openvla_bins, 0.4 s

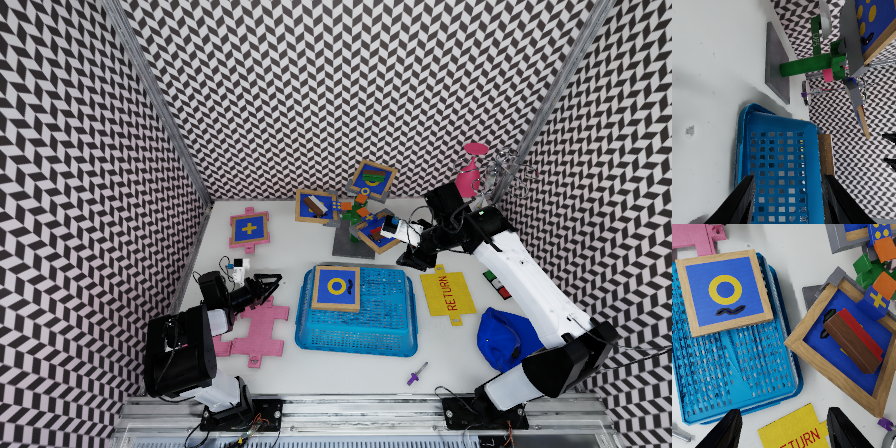R 169 69 765, -45 30 84, 30 -84 46, 60. L -178 172 902, 78 -31 54, 31 -56 -77, 50. Camera 905, -1 -63 -78

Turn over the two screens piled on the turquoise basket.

106 154 146 109 123 89 162 136 132 125 111 164 121 136
